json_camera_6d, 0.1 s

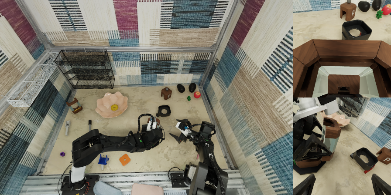R 172 184 833, -76 -27 59, 51 -81 29, 92. L 45 191 882, 25 -32 92, 96 17 -20, 76. Camera 893, -1 -64 -77
{"right": {"position": [0.172, 0.184, 0.833], "rotation": [-0.399, -0.521, -0.755, 0.509, -0.810, 0.290], "gripper": 0.092}, "left": {"position": [0.045, 0.191, 0.882], "rotation": [0.097, -0.931, -0.351, 0.964, 0.175, -0.198], "gripper": 0.076}}

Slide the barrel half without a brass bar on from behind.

{"right": {"position": [0.170, 0.185, 0.833], "rotation": [-0.391, -0.524, -0.756, 0.508, -0.808, 0.298], "gripper": 0.092}, "left": {"position": [0.041, 0.190, 0.883], "rotation": [0.117, -0.927, -0.355, 0.967, 0.187, -0.171], "gripper": 0.065}}
